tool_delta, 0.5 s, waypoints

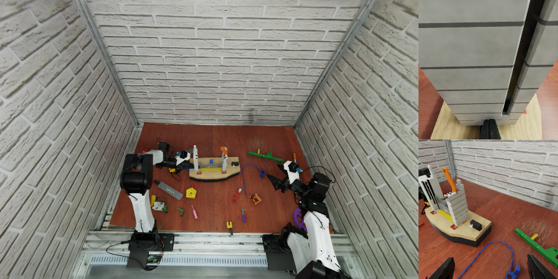R 316 703 369, -61 21 76, 77 -2 63, 76. L -84 840 472, 94 34 3, 3 0 -100, 0. Camera 915, 1 79 62, 100 -2 0

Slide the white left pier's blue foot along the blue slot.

R500500500500500500499 L503499511500500500500
